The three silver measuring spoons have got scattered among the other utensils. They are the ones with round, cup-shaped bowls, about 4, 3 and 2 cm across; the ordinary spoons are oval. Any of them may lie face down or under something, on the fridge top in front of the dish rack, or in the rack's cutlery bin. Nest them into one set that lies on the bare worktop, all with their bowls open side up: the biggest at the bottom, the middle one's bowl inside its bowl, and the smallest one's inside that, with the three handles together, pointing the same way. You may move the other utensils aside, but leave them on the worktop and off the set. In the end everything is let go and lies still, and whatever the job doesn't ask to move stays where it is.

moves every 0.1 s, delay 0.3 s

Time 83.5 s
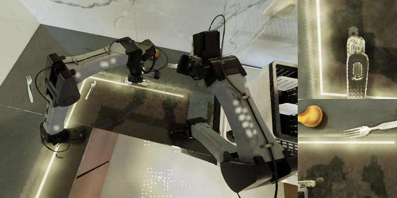C571 R537624333488583555596525483033 L486660334506600501486501401011

L498513500
L498512500
L498509500
L498506500
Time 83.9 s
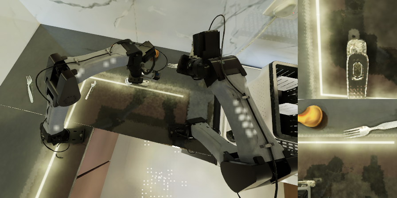C571 R537624333488583555596525483033 L487662334506600501486501401011

L498505500
L498504500
L498504500
L499503501
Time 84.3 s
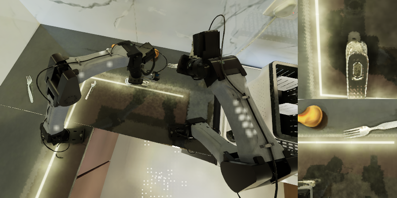C571 R537624333488583555596525483033 L486664334505600500486501401011

L499503501
L499503501
L499503501
L499503501
L499503501
L499503501
L499503500
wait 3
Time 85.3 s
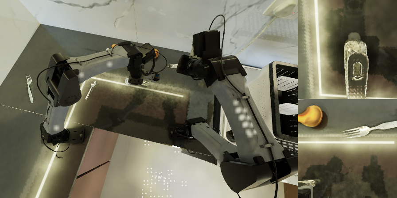C571 R537624333488583555596525483033 L486664334505600500486501401011

L500501500499500500520
L500501500499500500520
L500501500499500500511
hold
hold
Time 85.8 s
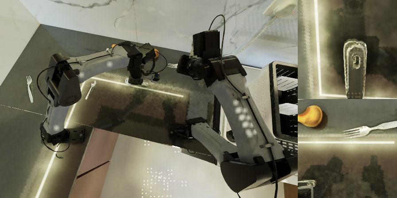C571 R537624333488583555596525483033 L486665334505600500486501401025

hold
L501496500
L501492500
L502486501
L503480502
L505473503
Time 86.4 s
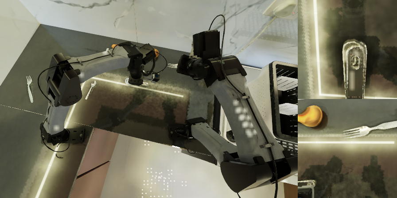C571 R537624333488583555596525483033 L486665333504600499486500401031

L505470503
L505465503502500497500
L505461503502500497500
L505462503502500497500
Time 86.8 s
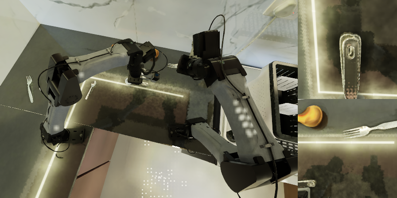C571 R537624333488583555596525483033 L485661333502600498486498401031

L506463504502500496500
L505472503502500497500
L504480502
L503489502
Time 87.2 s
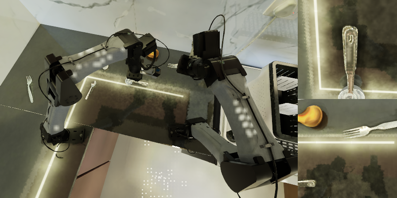C571 R537624333488583555596525483033 L486650333503600498486499401031

L503494501
L502495501
L502495501
L502495501
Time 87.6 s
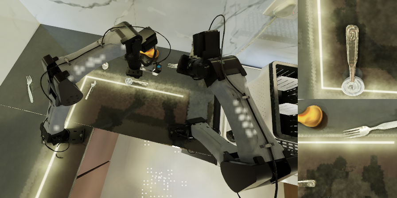C571 R537624333488583555596525483033 L486645334504600500486500401031

L502495501
L502495501
L502495501
L502495500
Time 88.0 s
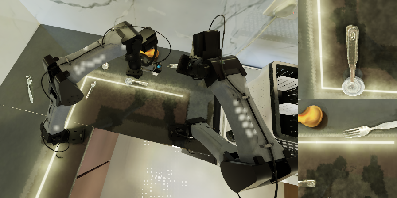C571 R537624333488583555596525483033 L486645334504600499486500401031

L502495500
L501495500
L501495500
L501495500
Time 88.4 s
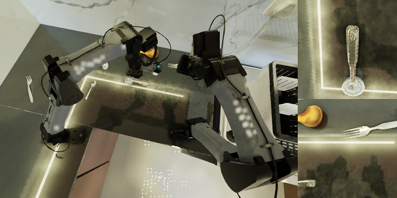C571 R537624333488583555596525483033 L486645334504600499486500401031

L501496500
L501496500
L501495500
L501495500
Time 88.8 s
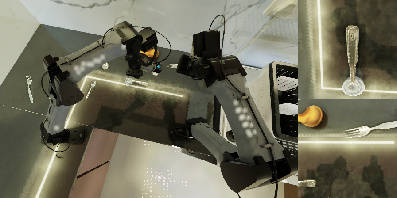C571 R537624333488583555596525483033 L486645334504600499486500401031

L502495500
L502495500
L501495500
L501495500
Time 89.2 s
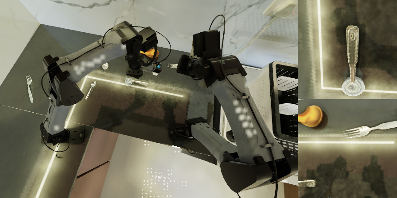C571 R537624333488583555596525483033 L486645334504600499486500401031

L502495500
L502495500
done
